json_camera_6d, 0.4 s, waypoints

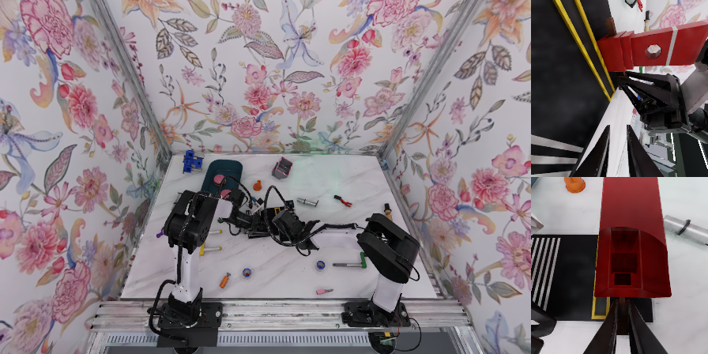R 94 206 932, -9 3 100, 99 -9 9, 14. L 12 216 906, 89 42 19, 38 -44 -82, 23. Camera 882, 1 -63 -77
{"right": {"position": [0.094, 0.206, 0.932], "rotation": [-0.096, -0.995, 0.017, 0.991, -0.094, 0.091], "gripper": 0.014}, "left": {"position": [0.012, 0.216, 0.906], "rotation": [0.256, -0.798, 0.546, 0.379, -0.437, -0.816], "gripper": 0.023}}

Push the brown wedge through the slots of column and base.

{"right": {"position": [0.093, 0.202, 0.936], "rotation": [-0.097, -0.995, 0.019, 0.992, -0.095, 0.088], "gripper": 0.009}, "left": {"position": [0.012, 0.216, 0.906], "rotation": [0.257, -0.798, 0.546, 0.380, -0.436, -0.816], "gripper": 0.023}}
